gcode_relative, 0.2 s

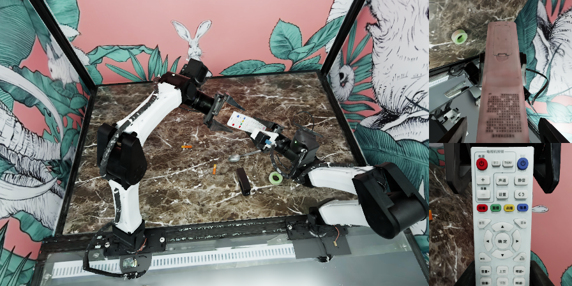R 306 -117 191, 71 70 -2, 53 -53 66, 48. L 295 -52 251, -31 -85 -42, 52 -52 67, 72. Camera -155 38 853, 52 -3 -85, -8 -100 -2

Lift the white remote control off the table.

T1 G91 G1 X0.0 Y0.0 Z0.0 A0.0 B0.0 C0.0 S5.5
T2 G91 G1 X-0.4 Y0.3 Z1.4 A0.1 B-0.2 C0.1 S30.2
